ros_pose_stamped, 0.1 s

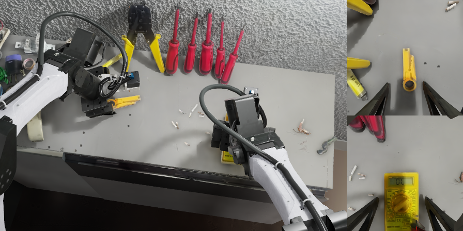R 397 -156 35, 42 1 -91, 6 -100 1, 92. L 429 174 22, 13 -32 -94, -94 -34 -1, 65. Camera 76 -56 1023, 32 6 -94, 19 -98 0
right_pose: {position: {x: 0.3966, y: -0.1557, z: 0.0352}, orientation: {x: -0.977, y: -0.030, z: -0.213, w: 0.000}}
right_gripper: {position: 0.0918}
left_pose: {position: {x: 0.4293, y: 0.1738, z: 0.0223}, orientation: {x: 0.806, y: -0.564, z: 0.148, w: 0.096}}
left_gripper: {position: 0.0648}

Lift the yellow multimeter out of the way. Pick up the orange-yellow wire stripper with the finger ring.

right_pose: {position: {x: 0.3956, y: -0.1581, z: 0.0172}, orientation: {x: -0.978, y: -0.038, z: -0.203, w: 0.003}}
left_pose: {position: {x: 0.4176, y: 0.1771, z: 0.0112}, orientation: {x: 0.813, y: -0.559, z: 0.129, w: 0.101}}
left_gripper: {position: 0.0643}
